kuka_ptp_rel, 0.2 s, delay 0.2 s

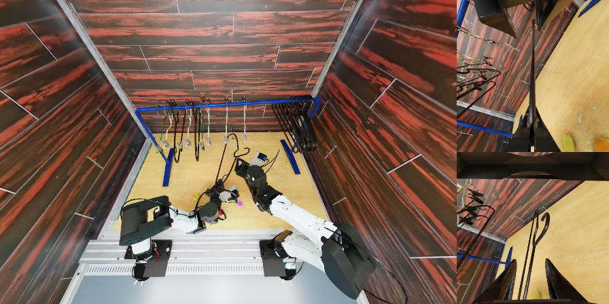R joints 34 69 35 19 18 51, 351 -129 212, 93 26 -27, 0 -72 -70, 45. L joints -70 110 38 72 -60 59, 276 -21 147, 98 -17 -1, -10 -50 -86, 2. Camera -47 -63 796, 62 0 -79, -1 -100 0

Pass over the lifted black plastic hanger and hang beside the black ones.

R: PTP_REL {A1 -1.11, A2 5.95, A3 2.77, A4 2.59, A5 -1.12, A6 3.66}
R: GRIP(45.6)
L: GRIP(0.0)
